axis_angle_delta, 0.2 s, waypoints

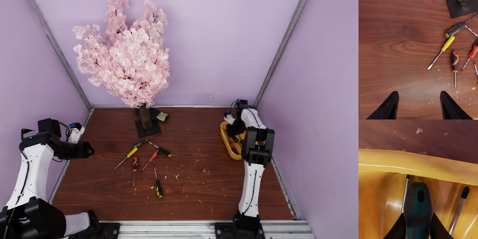R 492 -368 24, 14 7 -99, 33 -94 -2, 28. L 274 363 191, 42 -16 -89, -1 -98 18, 55. Camera -125 -54 860, 66 0 -75, 0 -100 0

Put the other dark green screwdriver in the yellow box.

right position: 0.0 -0.1 -0.1; gripper: 3.9
left position: 0.0 0.0 0.0; rotation: 0.22 0.97 -0.12 0.1; gripper: 5.6
